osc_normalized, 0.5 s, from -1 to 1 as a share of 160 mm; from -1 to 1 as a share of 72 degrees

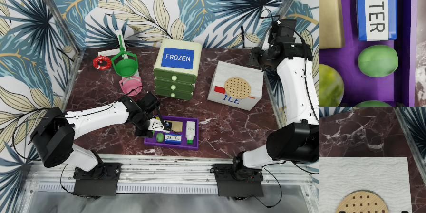R 388 -369 287, 61 -19 -77, -30 -95 -1, 50. L 166 73 69, -1 -26 -97, -99 14 -2, 42. Camera -127 11 844, 48 3 -88, 1 -100 -2

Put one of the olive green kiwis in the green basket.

[0.000, 0.000, 0.000, 0.000, 0.000, 0.000, -0.13, 0.240, 0.093, 0.279, -0.138, -0.146, 0.295, 0.11]
